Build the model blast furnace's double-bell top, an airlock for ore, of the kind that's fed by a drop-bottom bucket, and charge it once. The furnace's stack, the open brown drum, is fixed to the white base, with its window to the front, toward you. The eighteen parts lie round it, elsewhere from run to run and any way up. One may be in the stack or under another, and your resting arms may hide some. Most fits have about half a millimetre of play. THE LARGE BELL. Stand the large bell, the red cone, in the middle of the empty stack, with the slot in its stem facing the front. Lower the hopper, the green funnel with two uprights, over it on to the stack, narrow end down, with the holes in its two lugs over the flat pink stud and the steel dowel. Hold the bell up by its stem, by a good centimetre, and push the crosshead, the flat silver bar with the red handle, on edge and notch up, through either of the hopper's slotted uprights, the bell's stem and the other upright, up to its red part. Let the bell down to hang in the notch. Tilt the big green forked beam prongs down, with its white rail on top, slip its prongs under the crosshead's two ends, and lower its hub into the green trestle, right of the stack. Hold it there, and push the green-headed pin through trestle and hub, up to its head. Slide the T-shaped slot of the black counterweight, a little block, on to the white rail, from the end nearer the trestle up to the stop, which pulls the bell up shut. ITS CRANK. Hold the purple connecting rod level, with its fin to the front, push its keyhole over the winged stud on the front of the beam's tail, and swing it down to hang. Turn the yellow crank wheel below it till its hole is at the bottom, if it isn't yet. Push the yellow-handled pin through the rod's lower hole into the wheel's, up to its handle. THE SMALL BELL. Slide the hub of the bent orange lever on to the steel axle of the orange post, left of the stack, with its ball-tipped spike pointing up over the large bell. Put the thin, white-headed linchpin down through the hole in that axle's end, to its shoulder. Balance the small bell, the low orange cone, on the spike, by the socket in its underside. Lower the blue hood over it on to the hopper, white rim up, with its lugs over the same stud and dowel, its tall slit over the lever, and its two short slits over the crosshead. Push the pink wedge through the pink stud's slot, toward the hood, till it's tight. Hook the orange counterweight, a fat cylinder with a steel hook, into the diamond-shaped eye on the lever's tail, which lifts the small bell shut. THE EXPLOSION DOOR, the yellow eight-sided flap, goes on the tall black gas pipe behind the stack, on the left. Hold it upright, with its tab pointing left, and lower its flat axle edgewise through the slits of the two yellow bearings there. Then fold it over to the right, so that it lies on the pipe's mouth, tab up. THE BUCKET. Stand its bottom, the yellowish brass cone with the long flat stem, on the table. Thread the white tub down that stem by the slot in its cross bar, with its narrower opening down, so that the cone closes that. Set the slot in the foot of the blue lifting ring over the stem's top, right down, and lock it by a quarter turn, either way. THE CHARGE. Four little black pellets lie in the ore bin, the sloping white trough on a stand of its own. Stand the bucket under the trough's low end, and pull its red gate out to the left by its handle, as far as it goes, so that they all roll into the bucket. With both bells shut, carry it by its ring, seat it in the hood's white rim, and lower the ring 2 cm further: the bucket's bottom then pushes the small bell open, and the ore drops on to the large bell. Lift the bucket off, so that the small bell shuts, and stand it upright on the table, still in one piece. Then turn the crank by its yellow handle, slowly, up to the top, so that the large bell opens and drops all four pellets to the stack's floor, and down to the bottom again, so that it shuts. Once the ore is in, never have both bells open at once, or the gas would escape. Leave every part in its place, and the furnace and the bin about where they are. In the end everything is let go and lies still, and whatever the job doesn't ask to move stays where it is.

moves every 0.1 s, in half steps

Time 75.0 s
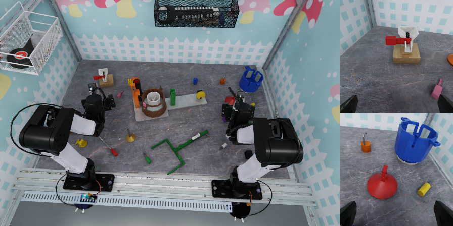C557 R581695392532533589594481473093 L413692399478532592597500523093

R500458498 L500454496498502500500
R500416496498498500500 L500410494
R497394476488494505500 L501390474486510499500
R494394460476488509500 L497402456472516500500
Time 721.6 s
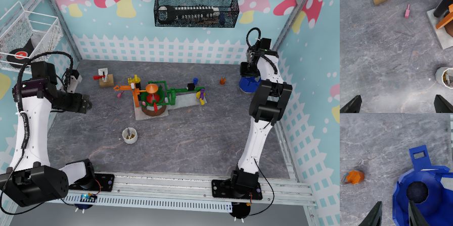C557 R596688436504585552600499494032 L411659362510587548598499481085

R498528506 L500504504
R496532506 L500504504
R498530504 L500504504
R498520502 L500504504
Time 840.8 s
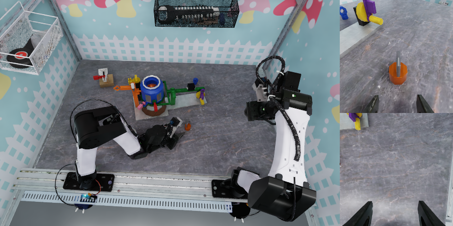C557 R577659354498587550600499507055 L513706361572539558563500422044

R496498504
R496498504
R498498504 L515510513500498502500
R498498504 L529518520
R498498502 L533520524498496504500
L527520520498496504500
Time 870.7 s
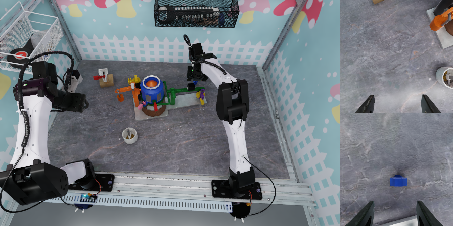C557 R532697436505587549600499492051 L411660362511588547598498480055

R502492504 L500496500
R500494502 L500496500
R500494502 L500496500
R500494502 L500496500
R500494502 L500496500
R500494502 L500496500
R500496502
R502496502 L500496500
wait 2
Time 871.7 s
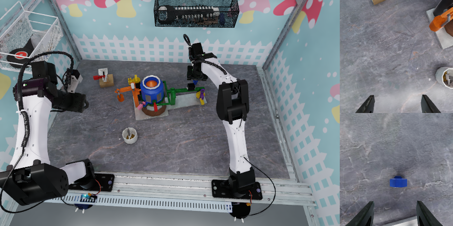C557 R532696437505587550600499492051 L412660362511588547598498480055

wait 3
R505518510
R509534516
R509544520
R507546518
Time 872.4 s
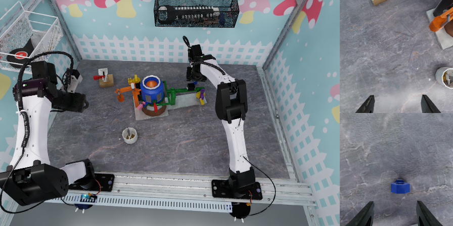C557 R531701438505587550600499492051 L412659362511587547598498480055

R509536518
R511526517
R511514517
R511512515
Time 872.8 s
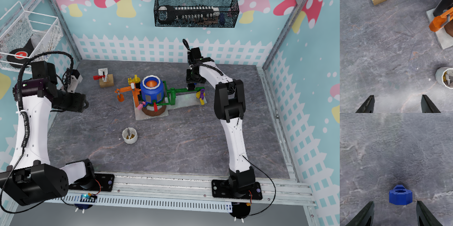C557 R532705440505587550600499491051 L412659362511587547598498480055

R509512514
R509516514
R509518512
R509518512
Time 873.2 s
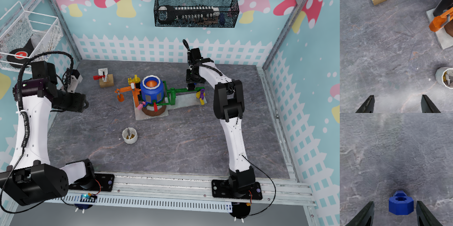C557 R532707442506586550600499491051 L412659362511587547598498480055

R508512508
R508506506
R508502504
R508502504
R508502504
R508502502
R508502502
R508502502
R508502502
R508502502
R508502502
R508502502
R508502502
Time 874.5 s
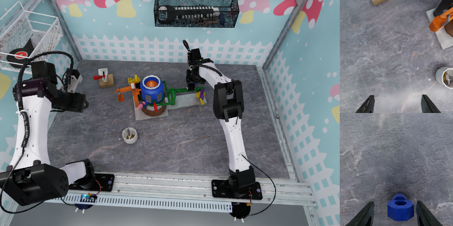C557 R532708442506586550600499491051 L412659362511587547598498480055

R506502502
hold
hold
R496504498
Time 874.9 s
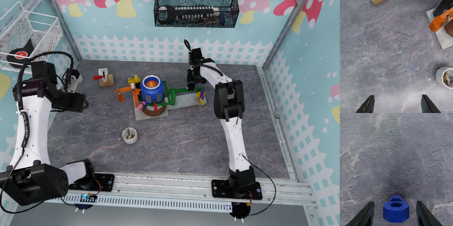C557 R533708443505586550600499492051 L412659362511587547598498480055

R498504498
R498504498
R498504498
R498504498
R498504498
R498504498500500502460
R498502498500500502460
R500504498500500500468
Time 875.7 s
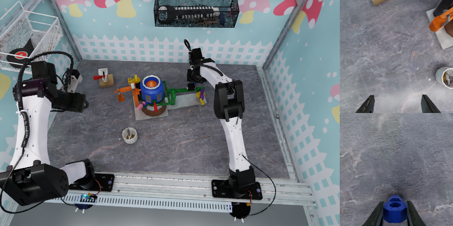C557 R533708443504586551600499492027 L412659362511587547598498480055

R502504496500500500473
R502504496500500500473
R502506494498500500473
R502504494
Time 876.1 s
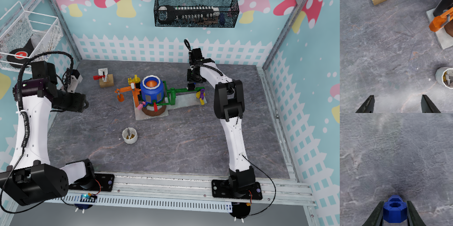C557 R533708443504586551600500492027 L412659362511587547598498480055

R502504494
R502504494
R502504494
R502504494
R504504494
R502504494
R502504494
R504504494
R504504494
R502504494
R502504494
R504504494
R506482494
R510460493
R521436487
R533416484
R550410467
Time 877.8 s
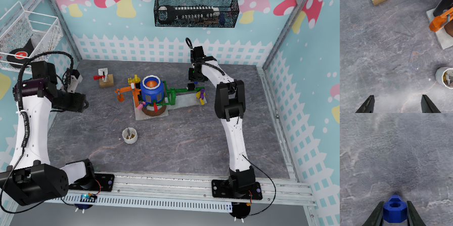C557 R536705442505587548600499492027 L412659362511587547598498480055

R560388461
R553362449508500502490
R543352441508498502490
R520354431
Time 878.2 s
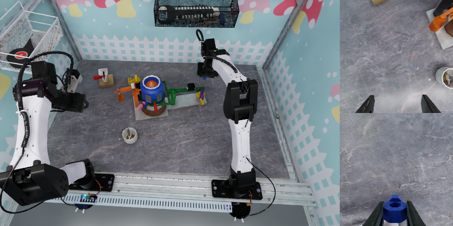C557 R544689436505586550600500491027 L412659362511587547598498480055

R506358422
R497364412
R495364408
R482376401498494500490
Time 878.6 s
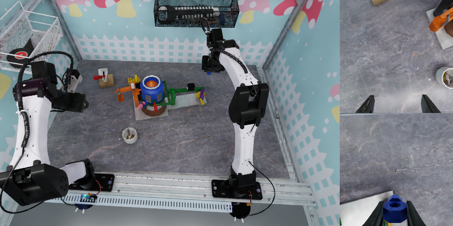C557 R546671427505586550600500492027 L412659362511587547598498480055

R468386394502490500490
R452428391500482500490
R446470395500478498490
R449500413498478498490
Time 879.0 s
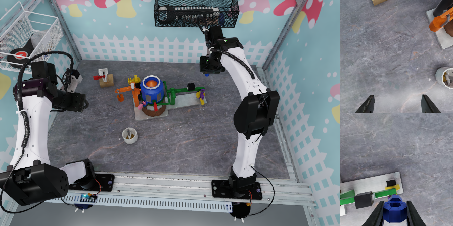C557 R539663411501587549600499500027 L412659362511587547598498480055

R448512427502478500490
R444508437506476502490
R440504437510476503490
R436498438512474505490
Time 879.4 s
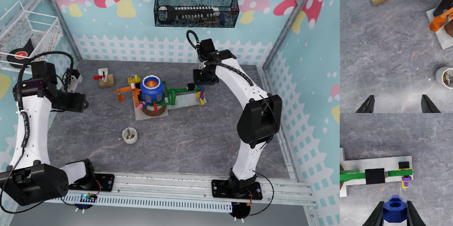C557 R531670400496589546599498512027 L412659362511587547598498480055

R436500438512474505490
R438502439512474505490
R438504439512474505490
R438506437510474507490
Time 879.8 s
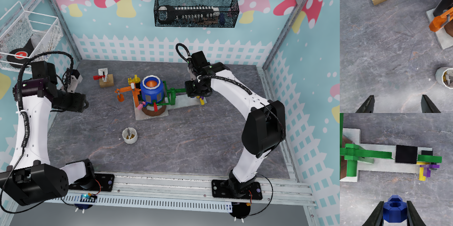C557 R522675389490588546597498525027 L412659362511587547598498480055

R440506437510474507490
R440506437510474507490
R440508437510474505490
R440510437508474506490
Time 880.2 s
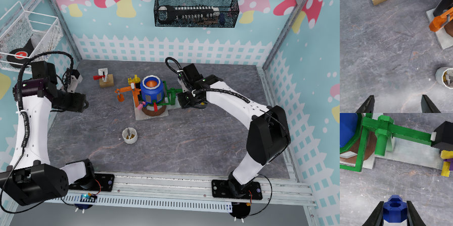C557 R513680378483588544592498538027 L412659362511587547598498480055

R440510437508476506490
R442512437508476508490
R442512435508476508490
R442512435508476508490
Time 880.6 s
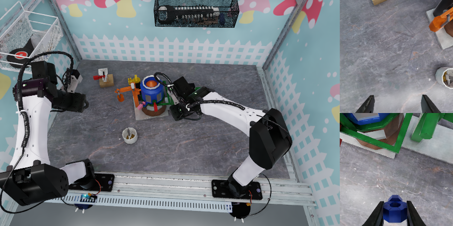C557 R504686367477588541586498551027 L412659362511587547598498480055

R442512437508476508490
R442512437506476508490
R444512437506478508490
R444512437507478510490
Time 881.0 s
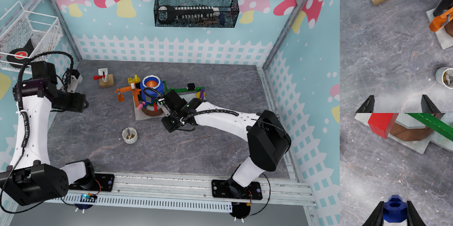C557 R495691356471588538578498563027 L412659362511587547598498480055

R444516437506478508490
R446520437504478508490
R447520441504480508490
R453526447502482506490
